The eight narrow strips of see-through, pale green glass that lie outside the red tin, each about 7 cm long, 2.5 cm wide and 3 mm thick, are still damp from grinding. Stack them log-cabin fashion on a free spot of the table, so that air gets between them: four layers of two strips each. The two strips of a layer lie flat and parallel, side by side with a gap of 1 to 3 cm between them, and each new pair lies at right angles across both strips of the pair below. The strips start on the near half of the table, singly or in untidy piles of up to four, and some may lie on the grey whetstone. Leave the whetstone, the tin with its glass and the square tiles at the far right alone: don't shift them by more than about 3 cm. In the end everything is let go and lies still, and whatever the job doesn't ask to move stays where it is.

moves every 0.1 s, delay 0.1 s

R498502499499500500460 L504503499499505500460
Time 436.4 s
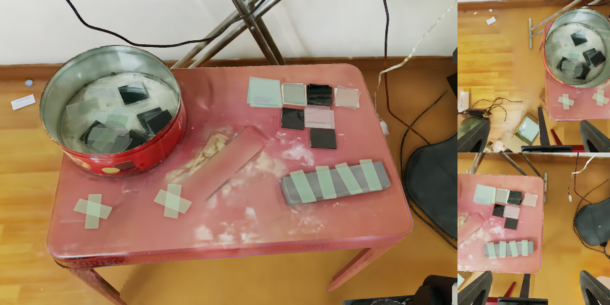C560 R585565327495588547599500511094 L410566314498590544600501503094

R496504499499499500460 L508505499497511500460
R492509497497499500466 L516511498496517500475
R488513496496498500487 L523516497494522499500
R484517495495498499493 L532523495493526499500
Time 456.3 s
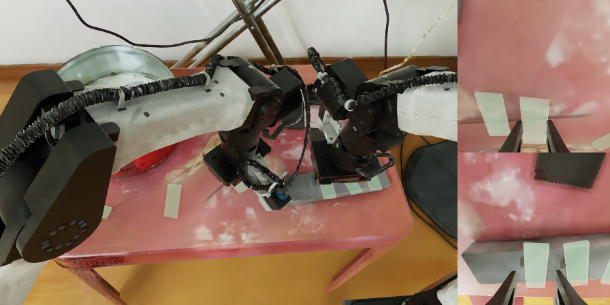C560 R553634315500600502599500510041 L509639317498600499426497433025

R501507499 L498509502
R501507498497500499500 L498509502
R501506498 L499507501
R501503499 L501503502
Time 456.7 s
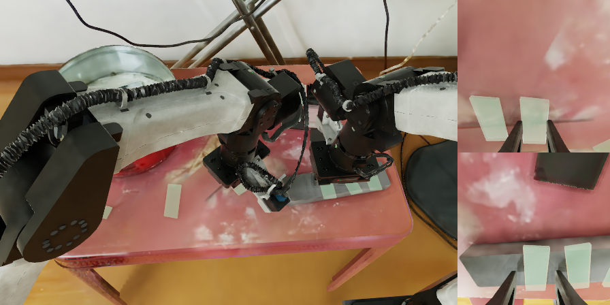C560 R553636315500600500599500510041 L508641317498600499426497433025

L501501502
hold
hold
hold
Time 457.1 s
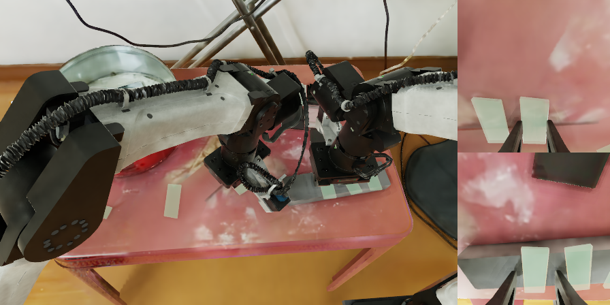C560 R553636315501600500600499510041 L509641318498600499426498433025

hold
R500500500500500500477 L499500500500499500514
R500500500500500500477 L499500500500499500511
R500500500500500500487 L499500500500499500506
R500500500500500500495
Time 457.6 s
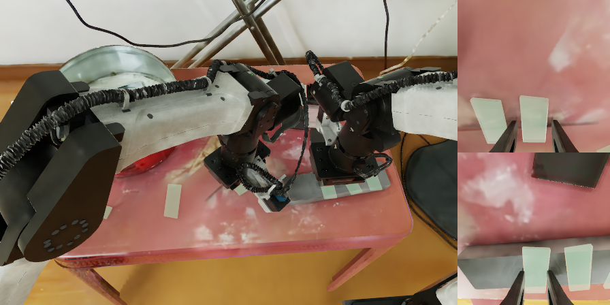C560 R553636315501600500600500510024 L509641318498600499426498433036

R500500500500500500495
R500500500500500500495
R500500500500500500505
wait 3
R499495502502500501500 L501491502502500498500
R498490504504500502500 L503482503503500496500
R497484506507500503500 L505471505505500494500
R496478508509500504500 L507461506507500492500
R493477507509502504500 L499458504506498493500
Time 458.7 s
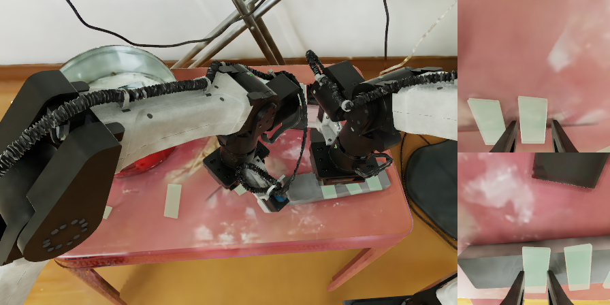C560 R553635315499600502600500510024 L508640318499600499426499433035

R490481505506505503500 L491459501506496493500
R484486503503510501500 L477465496504492495500
R479487503502513501500 L467471493502490497500
R481487503501512501500 L475475495502491496500
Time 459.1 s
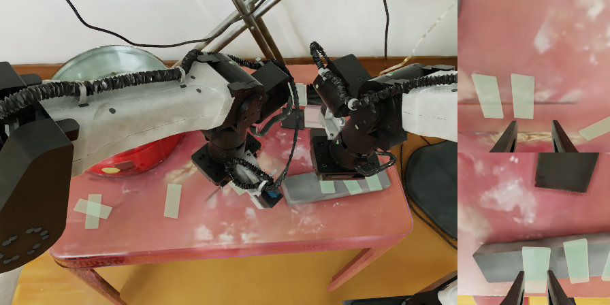C560 R549631316497600506600503503024 L501634316500600501430501429035

R483491501499514499500 L475476496503491496516
R484494499498516498500 L473478494503490496516
R480494498498517498500 L466478491503489496509
R480494499498518498500 L464475492503488496500
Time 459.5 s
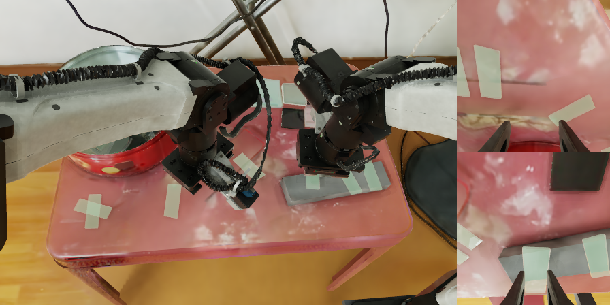C560 R543630317497600505600503491024 L489632312499600499437499422050

R481494500499519498500 L465474493503488496500
R481495500499519498500 L466474493503488496500
R488495498499515498500 L478479495503491497500
R488495499499514497500 L476479493503492497500
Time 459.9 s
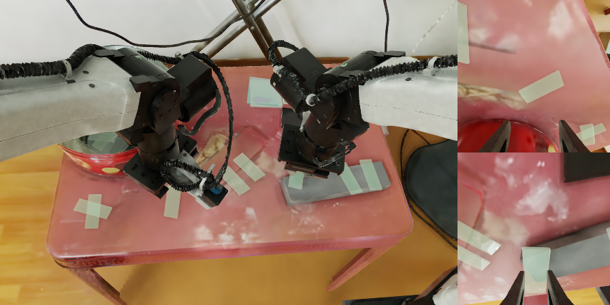C560 R537630317497600504597503475024 L477628310500600499447499415050

R487496499499515497500 L472479491502491498500
R482496499499516497500 L462477488501489499500
R488497498499513497500 L472477492502492499500
R488497498499514497500 L471482488500492500500
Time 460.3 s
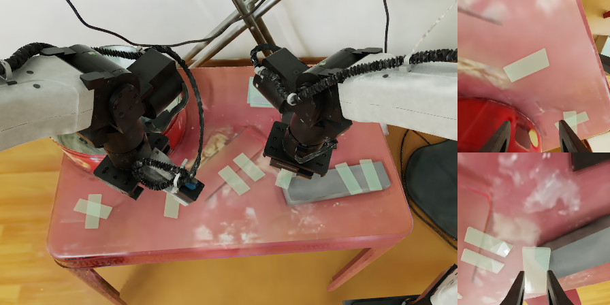C560 R531631317498600503593503463024 L467624309501600501456501410050

R487498498499516497500 L466489484499492501500
R482498498499517498500 L457491481498489501500
R479498498498519498500 L455495481499489501500
R478498498498520498500 L460499483500491501500
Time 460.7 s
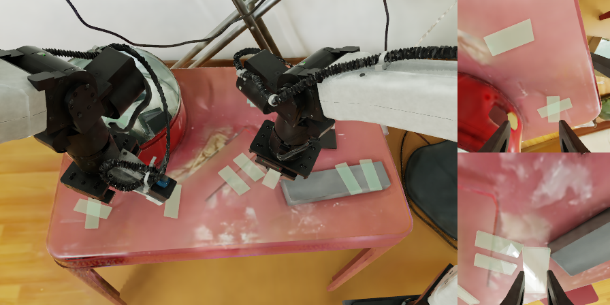C560 R526632318499600502586502450024 L455624305500600499467499406050

R481498498498518498500 L469501486500494501500
R482498495498518498500 L476504491501496500500
R484498494498517498500 L482505496503498500500
R487498495498514498500 L487503499504500499500
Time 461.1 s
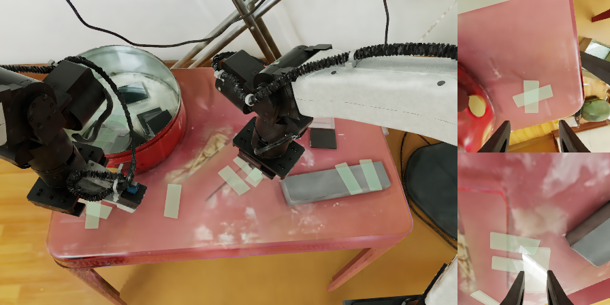C560 R520632318499600502578502437024 L446627300498600495476494403050

R491499495498510498500 L494504503505501499500
R495500495498508498500 L499504506506503499500
R497500494498505498500 L501504505506503499500
R496500494498504498500 L501503505505503499500
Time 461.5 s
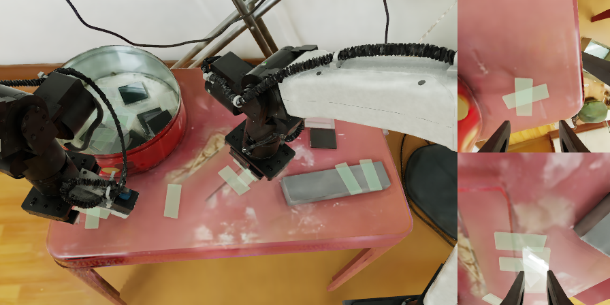C560 R518633318499600501571501430024 L444631299499600494478494403050

R495500495498503499500 L501503506505503499500
R495500495498502499500 L501503506504503499500
R495500496499502499500 L501504505504503500500
R494499497 L501504504503503500500
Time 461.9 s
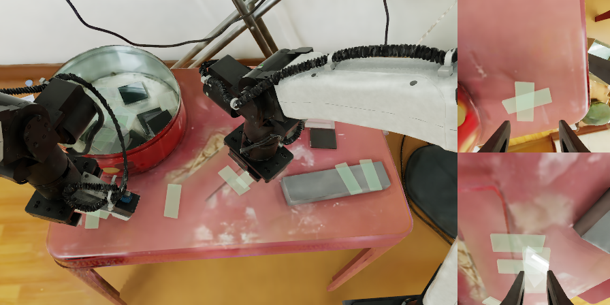C560 R517634318500600500569500427024 L444633299499600497478497403050

R494498497 L500503503502503500500
R495497498 L500501503502503500500
R495497498 L500500503502503500500
R495497498 L500499502
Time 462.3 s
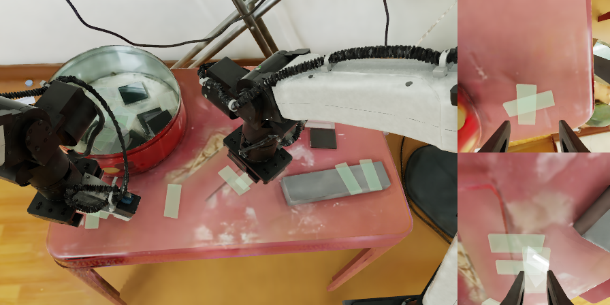C560 R517635318500600500568500427024 L444634300500600498478498403050

R497497498 L500499502
R500499498 L500498502
R502500498 L500498502
R503500498 L500498501
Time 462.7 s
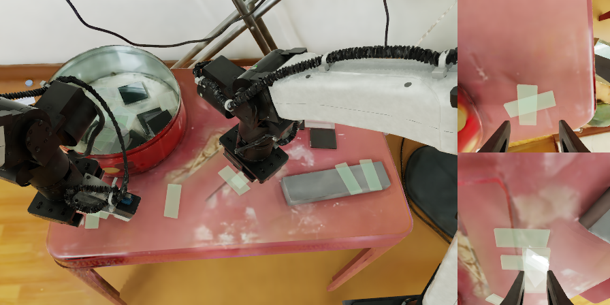C560 R515634318499600500568501427024 L444634300500600498476498403050

R503500498 L500498501
R502500499 L500498501
L500498501
L500498501
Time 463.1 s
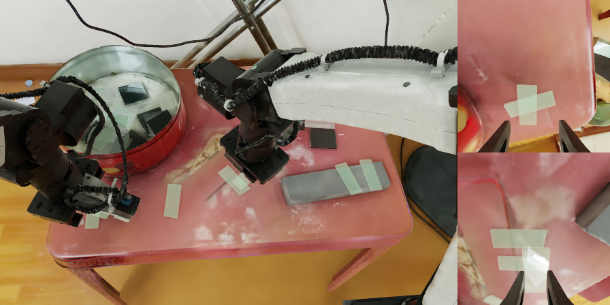C560 R516634317500600499568499427024 L444634300500600498475498403050

hold
hold
hold
hold
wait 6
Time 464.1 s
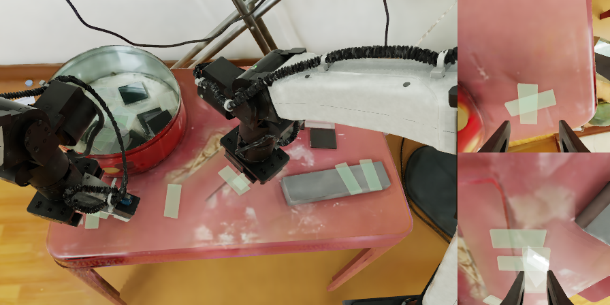C560 R516634317500600499568499427024 L444634300500600499475499403050

hold
R500506500 L499504504
R500511501 L498507507500499500500
R500513501 L498509508
R500514501 L498512507
R500514501 L499514504
R500514501 L499516503
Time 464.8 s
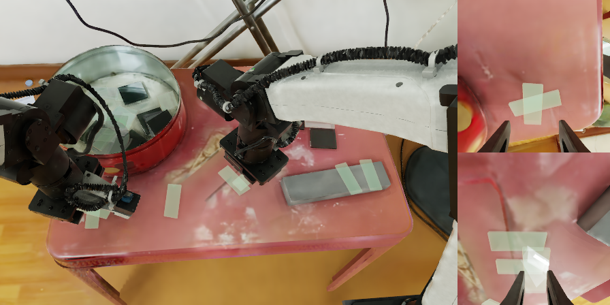C560 R516636317501600499568499427024 L444635302500600501476501403050

R500515501 L498517500
R500515501 L497519498497500501500
R500514501 L497518497497500501500
R500511501 L497515497497500501500
